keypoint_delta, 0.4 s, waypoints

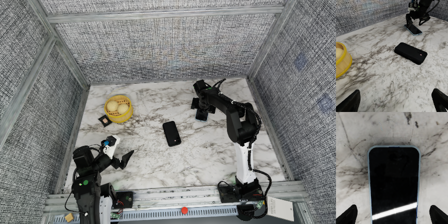R 189 879 599, 10 94 32, 96 -1 -28, 94. L -218 741 305, 56 37 74, 80 0 -60, 94. Camera 921, -2 83 55, 100 3 0

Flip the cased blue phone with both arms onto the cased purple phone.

R500525492497501500505500497 L500500500503500497497501503
